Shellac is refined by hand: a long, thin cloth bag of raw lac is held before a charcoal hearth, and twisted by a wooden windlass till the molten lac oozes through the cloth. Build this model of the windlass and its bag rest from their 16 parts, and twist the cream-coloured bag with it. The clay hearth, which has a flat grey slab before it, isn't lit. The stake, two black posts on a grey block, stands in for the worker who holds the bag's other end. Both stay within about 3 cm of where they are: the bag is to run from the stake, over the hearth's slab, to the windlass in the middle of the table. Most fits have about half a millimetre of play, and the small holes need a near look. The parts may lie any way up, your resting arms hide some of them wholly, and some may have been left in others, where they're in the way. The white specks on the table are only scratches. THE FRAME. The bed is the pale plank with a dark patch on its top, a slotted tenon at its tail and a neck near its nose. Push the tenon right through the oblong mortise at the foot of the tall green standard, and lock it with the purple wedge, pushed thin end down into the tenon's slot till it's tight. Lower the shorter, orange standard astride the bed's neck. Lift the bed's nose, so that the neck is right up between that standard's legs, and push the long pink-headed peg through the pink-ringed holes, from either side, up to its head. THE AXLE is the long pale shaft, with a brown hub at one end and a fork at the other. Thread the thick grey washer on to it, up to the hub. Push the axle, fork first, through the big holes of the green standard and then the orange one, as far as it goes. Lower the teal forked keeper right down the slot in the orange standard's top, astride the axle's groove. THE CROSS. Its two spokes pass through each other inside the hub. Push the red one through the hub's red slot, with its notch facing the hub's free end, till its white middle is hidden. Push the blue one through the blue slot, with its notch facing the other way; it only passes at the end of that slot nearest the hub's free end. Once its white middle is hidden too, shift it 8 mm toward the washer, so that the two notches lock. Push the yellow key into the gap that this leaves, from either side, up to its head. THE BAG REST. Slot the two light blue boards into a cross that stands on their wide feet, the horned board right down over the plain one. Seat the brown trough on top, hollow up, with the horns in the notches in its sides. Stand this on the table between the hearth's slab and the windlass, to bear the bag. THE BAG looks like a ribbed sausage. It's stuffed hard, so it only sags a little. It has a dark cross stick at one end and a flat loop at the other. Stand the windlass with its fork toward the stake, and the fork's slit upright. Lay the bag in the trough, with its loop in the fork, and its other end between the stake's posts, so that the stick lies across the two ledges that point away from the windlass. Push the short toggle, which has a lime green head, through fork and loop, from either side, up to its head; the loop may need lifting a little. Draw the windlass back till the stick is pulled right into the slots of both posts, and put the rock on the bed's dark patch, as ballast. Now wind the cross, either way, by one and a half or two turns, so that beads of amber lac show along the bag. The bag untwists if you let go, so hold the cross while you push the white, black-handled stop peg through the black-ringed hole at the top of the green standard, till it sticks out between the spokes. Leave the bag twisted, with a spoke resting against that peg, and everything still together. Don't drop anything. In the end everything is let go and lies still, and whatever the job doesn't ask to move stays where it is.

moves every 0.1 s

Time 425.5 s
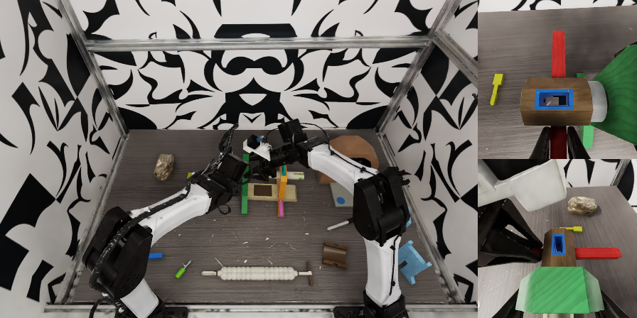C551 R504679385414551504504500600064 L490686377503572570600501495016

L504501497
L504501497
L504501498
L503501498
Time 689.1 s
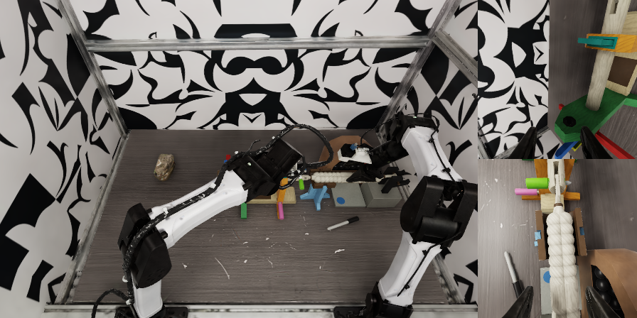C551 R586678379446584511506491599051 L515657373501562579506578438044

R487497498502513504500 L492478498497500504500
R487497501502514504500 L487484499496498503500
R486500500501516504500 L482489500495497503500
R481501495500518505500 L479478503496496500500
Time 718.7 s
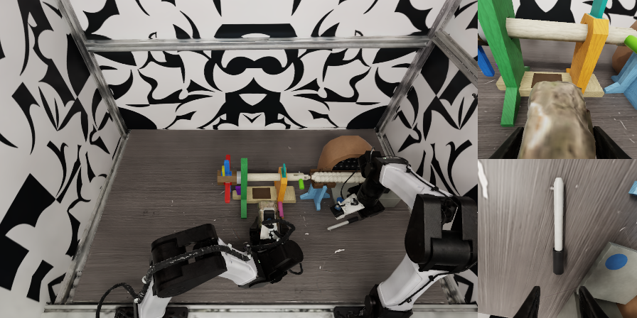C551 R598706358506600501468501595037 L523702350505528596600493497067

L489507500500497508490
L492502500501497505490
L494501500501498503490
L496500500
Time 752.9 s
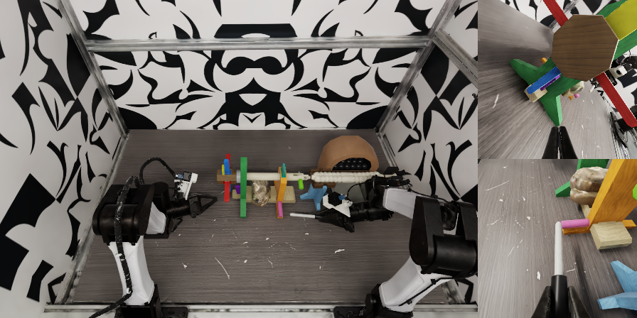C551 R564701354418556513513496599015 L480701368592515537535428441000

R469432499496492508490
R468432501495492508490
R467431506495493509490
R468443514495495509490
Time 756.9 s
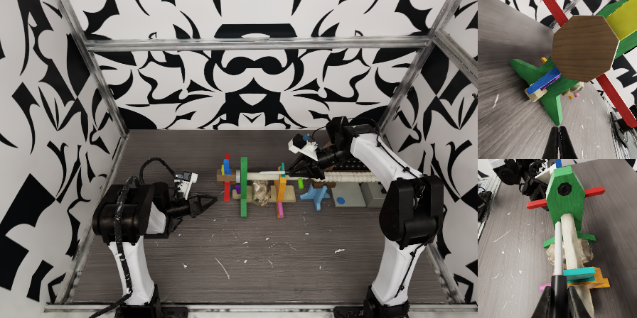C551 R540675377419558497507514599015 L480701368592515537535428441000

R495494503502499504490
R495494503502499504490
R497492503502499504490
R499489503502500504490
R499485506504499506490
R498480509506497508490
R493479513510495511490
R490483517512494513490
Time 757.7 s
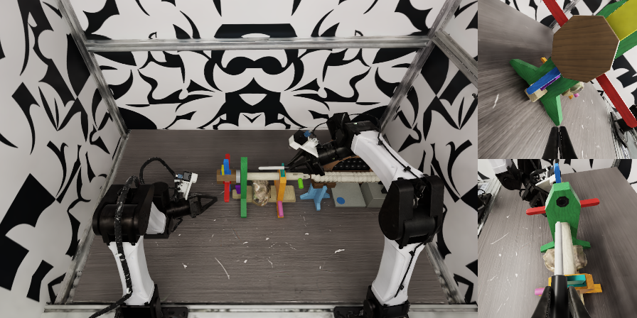C551 R538670379416554499504508600015 L480701368592515537535428441000

R492491511508495511490
R490496508506496508490
R489496506505497507490
R488496505504497506490
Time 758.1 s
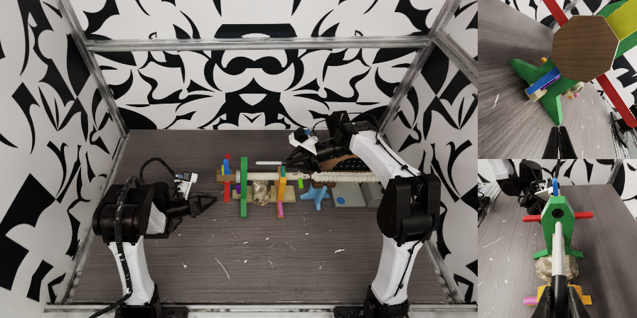C551 R536669382413549500501501600015 L480701368592515537535428441000

R489498503502497505490
R489500501500498504490
R490501501499499503490
R490501501498500503490
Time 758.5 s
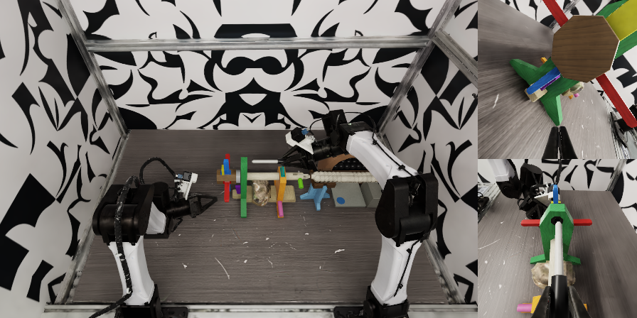C551 R533668383412547500499497600015 L480701368592515537535428441000

R490502500497500503490
R493503499497500502490
R496504498497500502490
R499504498497500502490
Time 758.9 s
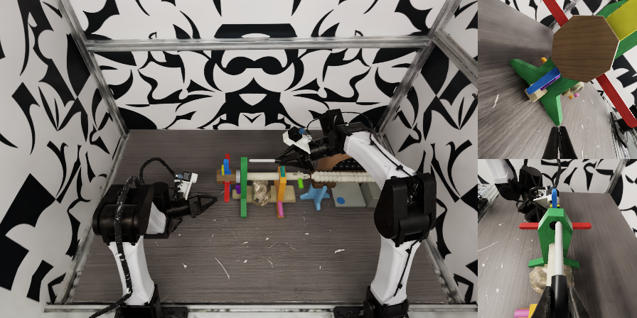C551 R531668384412547501499496600015 L480701368592515537535428441000

R499504497496500502490
R499503497497500502490
R499502497497500502490
R500502498497500501490
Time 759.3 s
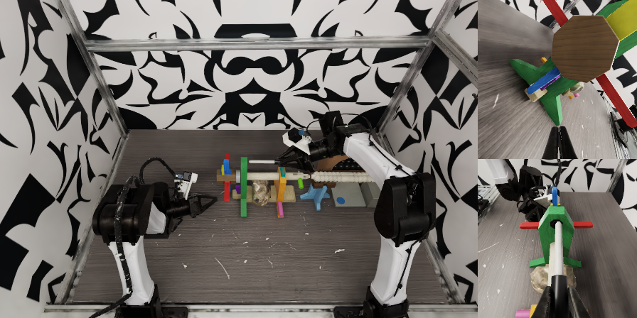C551 R531669383411546500499498600015 L480701368592515537535428441000

hold
hold
hold
hold
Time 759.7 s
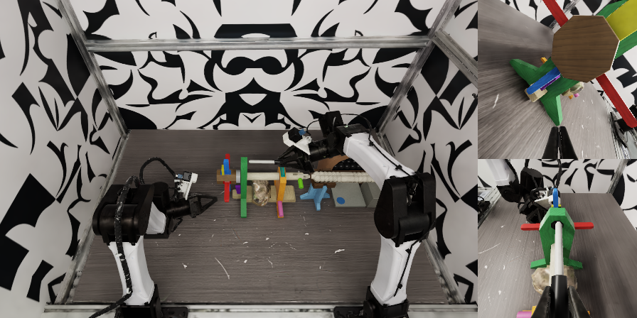C551 R531669383411545499499499600015 L480701368592515537535428441000

hold
hold
hold
hold
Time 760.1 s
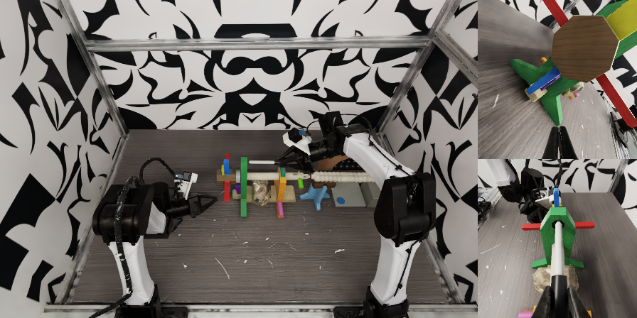C551 R531669383411545499499500600015 L480701368592515537535428441000

hold
hold
hold
hold
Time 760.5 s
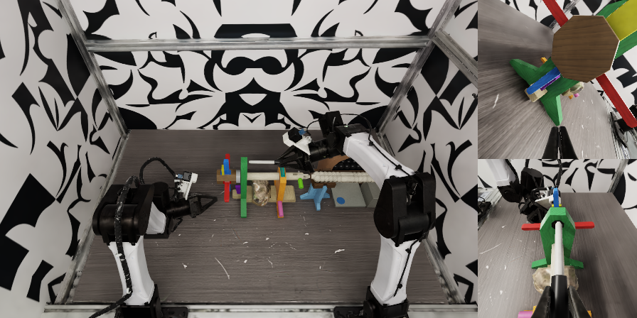C551 R531669383411545499499500600015 L480701368592515537535428441000

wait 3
R500502500
R499504499500500499490
R499507499500500497490
R499510499500501496490
R499510499500501496490
R500509499500501497490
R500508499500501497490
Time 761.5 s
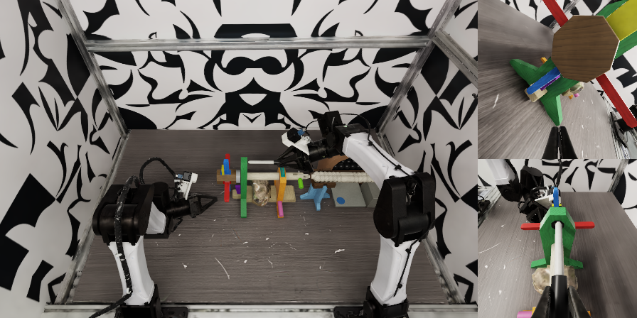C551 R530669383411546499499499600015 L480701368592515537535428441000

R501508499
R501508498
R501508498
R501506498
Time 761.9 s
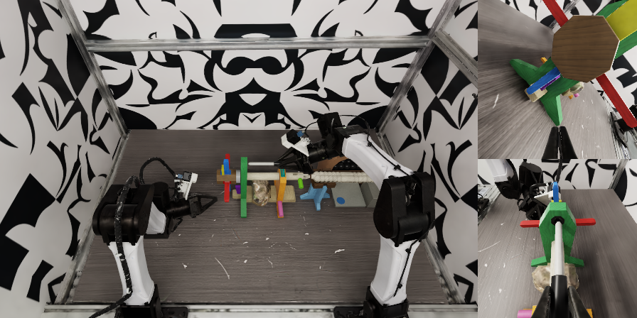C551 R531671383412548499499500600015 L480701368592515537535428441000

hold
hold
R500497500
R500497499
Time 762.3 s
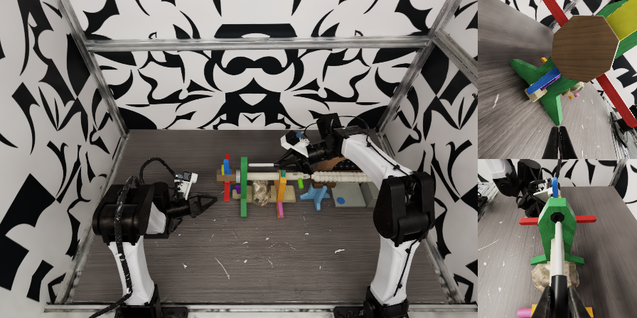C551 R531672383413549500500500600015 L480701368592515537535428441000

R500497499
R500497499
R500496499
R500496499
R500497499
R500497499
R500497499
R500498500
hold
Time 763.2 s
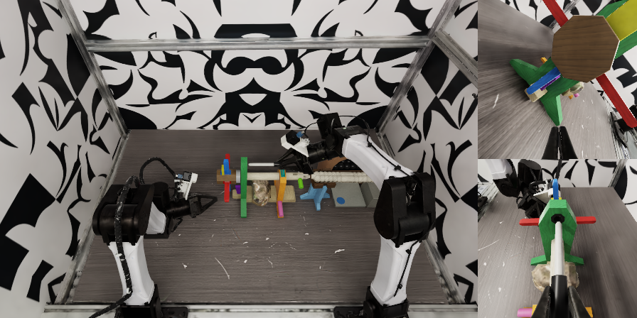C551 R531671382413549500500500600015 L480701368592515537535428441000

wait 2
R499500500
hold
R498499500
R497499499
R496499500
R495498500
R495498501
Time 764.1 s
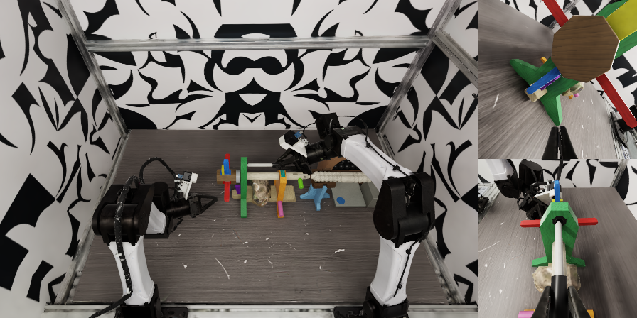C551 R529671382413548499499500600015 L480701368592515537535428441000

R495499501
R494499501
R494499501
R493500500
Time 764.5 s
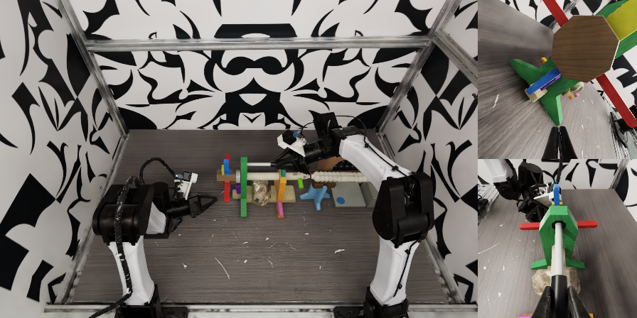C551 R528671382412548499499500600015 L480701368592515537535428441000

R493500500
R496500500
hold
hold
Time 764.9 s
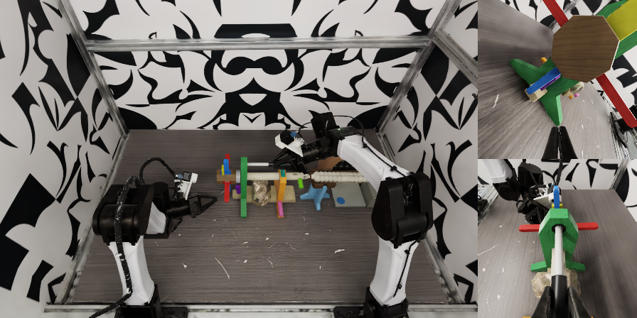C551 R526671382412548499499500600015 L480701368592515537535428441000

hold
R499501500 L504500500
R498501500 L509500500
R496501500 L519500500
R495501500 L526499501500499499500
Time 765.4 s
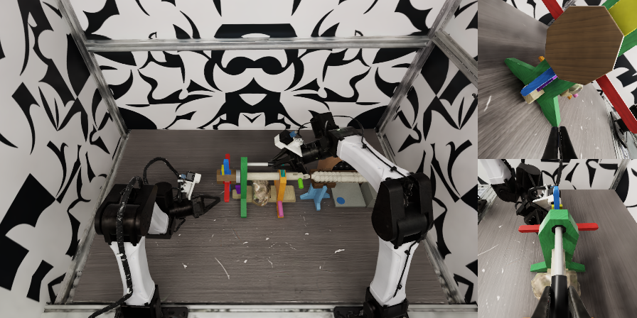C551 R526671382412548500499500600015 L484701367592515535535428440000

R494501500 L529499502
R494501500 L528500504500497499500
R495501500 L518507517500498499500
R497501501 L509513529501500498500
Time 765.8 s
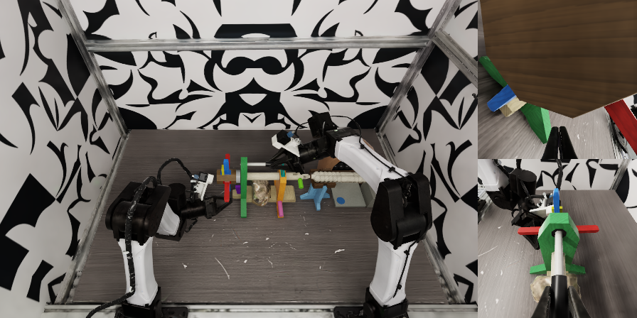C551 R524671382413548500499500600015 L493702368593515533533427440000

L502514541501502498500
L499511542501504499500
L496502540501507499500
L496499538499509500500
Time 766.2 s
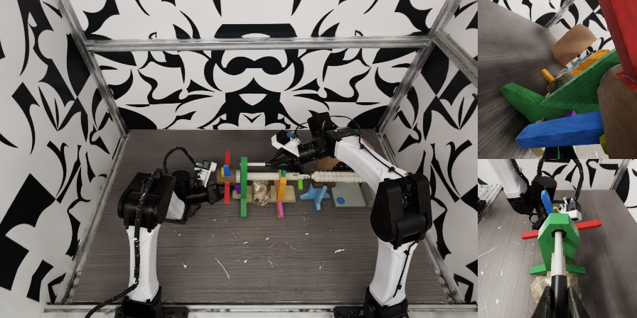C551 R524671382413548500500500600015 L494704383594513531530429437000

L496496535498509501500
L497493533496509501500
L497487527495508502500
L496483524495507502500
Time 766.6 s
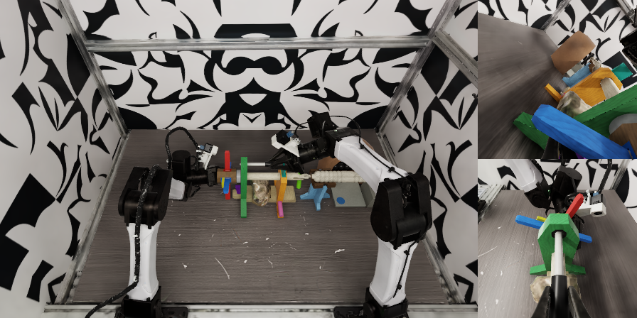C551 R524671382413549500500500600015 L494698395596513524526430434000

L496477517495506503500
L497470512495505503500
L497464504496504503500
L498454498498503502500
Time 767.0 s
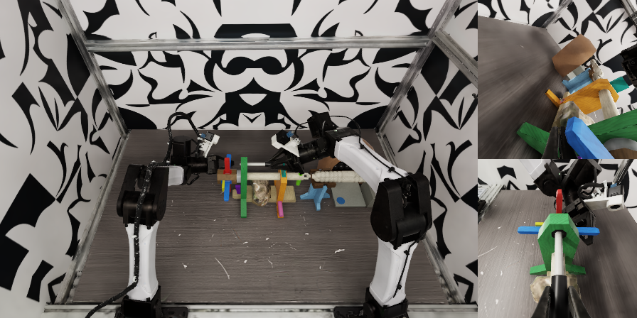C551 R524671382413549500500500600015 L494692400596518520527427437000

L498447489500502502500
L499444484501501502500
L499449477502499502500
L499454474502497502500
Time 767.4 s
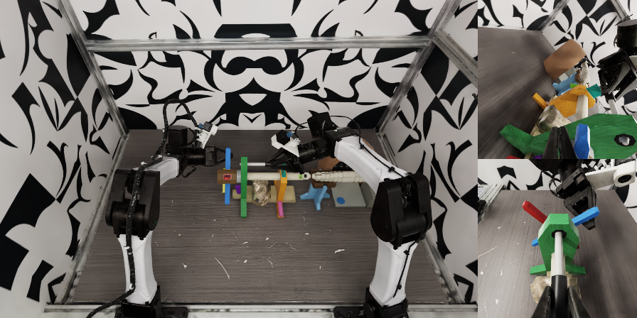C551 R524671382413549500500500600015 L493677397596521521529428437000

L499465467501495501500
L500473462499494501500
L503481458499494500500
L505484458500494499500
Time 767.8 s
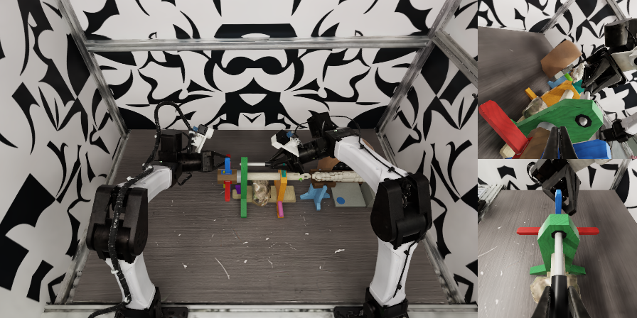C551 R524671382413548500500500600015 L491671385593524529536428441000

L506492458501494498500
L506498459502494498500
L505506462502494497500
L505511465502495496500
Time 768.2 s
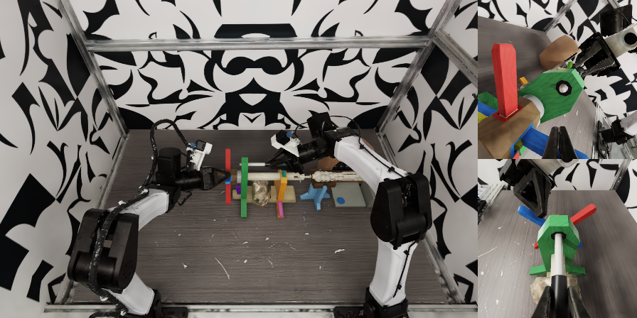C551 R524671382413548500499500600015 L492673372591523535541428444000

L504519471503495496500
L504524475503495496500
L503529482503496496500
L502530488504497496500
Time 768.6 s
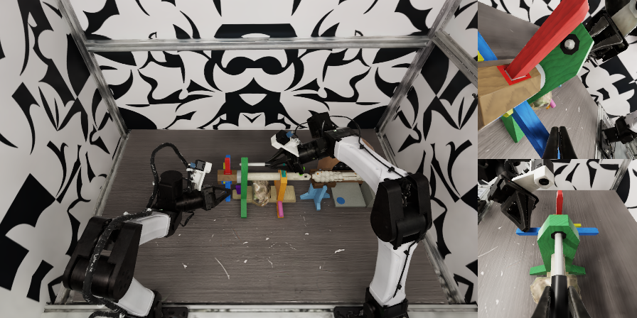C551 R524671382413548500499500600015 L493683363590521539541427445000

L501533499504498495500
L501537505504500496500
L501534512504501496500
L500529517505502496500
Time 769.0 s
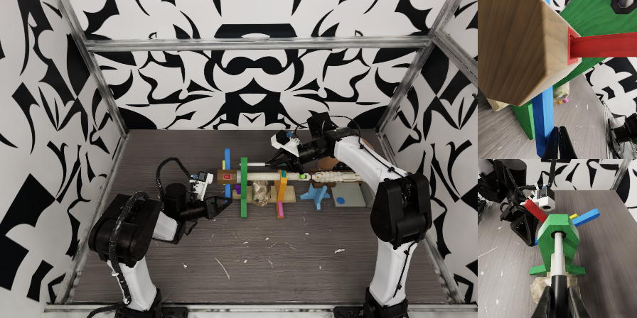C551 R523671382413548500499500600015 L493697364590520539539426446000

L499523524506504496500
L498518532506505496500
L497513539506505496500
L497509541505506497500
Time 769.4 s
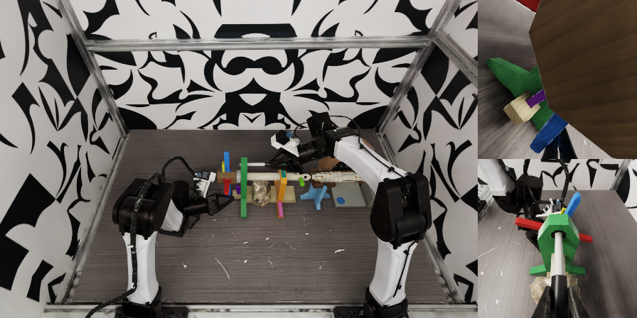C551 R523671382413549500499500600015 L494705373593515533533426441000

L497503542504507498500
L496499542502507499500
L496493541501507500500
L496490539500508501500
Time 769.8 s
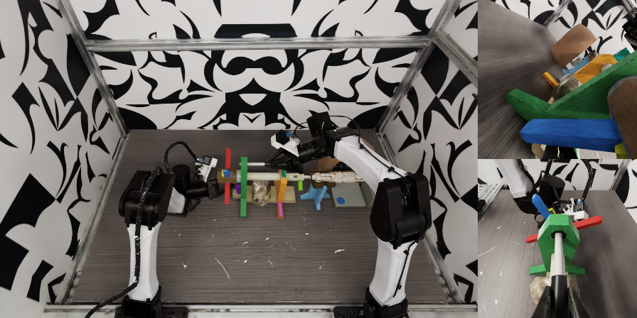C551 R523671382413549500499499600015 L494703387595513527528428436000

L496485535499507502500
L496482531498507502500
L496477525497505503500
R501500498 L497472520497505503500
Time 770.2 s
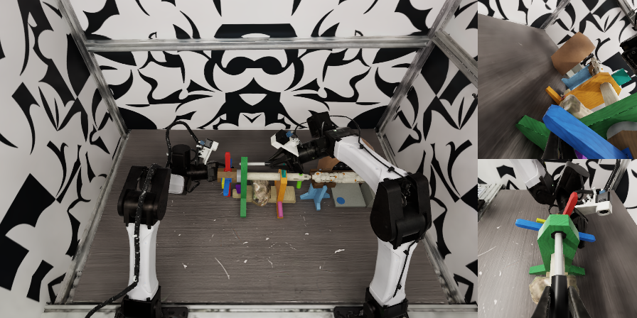C551 R523671383413549500500499600015 L494696398596515522526429435000

R500500498 L498467510497504503500
R500500498 L498458504498504503500
R500500498 L498449495500503502500
L499440490503502502500
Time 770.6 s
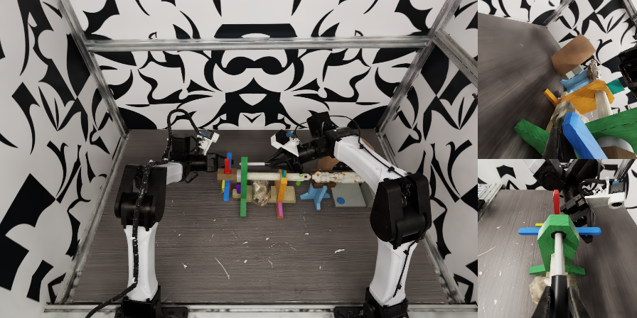C551 R523671383413549500500499600015 L493689400596520520528426439000

L500440482504500501500
L501443477504499501500
L501452470503497501500
L502461463502496501500
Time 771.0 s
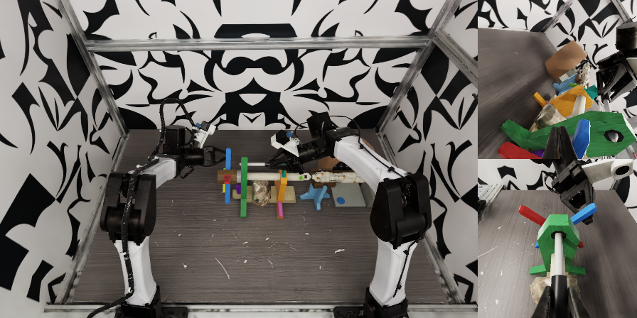C551 R523671382413549499499500600015 L491676394594523525534428439000

L504470457501496499500
L507474454501496498500
L509483452501497497500
L511490452501497497500
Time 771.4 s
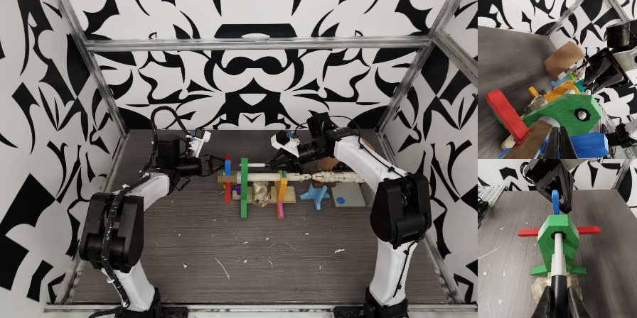C551 R523671381412548498499501600015 L490671382590525535541429443000

R500500502 L511499453501498496500
R500500503 L512506455501498496500
R500500503 L512515459501499495500
R500500503 L511522463501500495500
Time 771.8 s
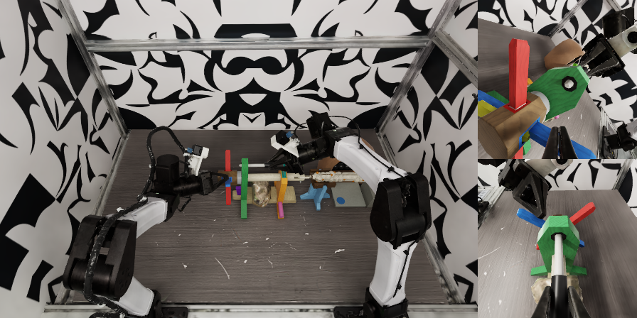C551 R523671381412548498499501600015 L490675370588523542544430444000

R500500503 L510529470501501495500
R500500503 L509535475500501495500
R501500502 L508537483499502495500
R501500502 L506538490498502496500
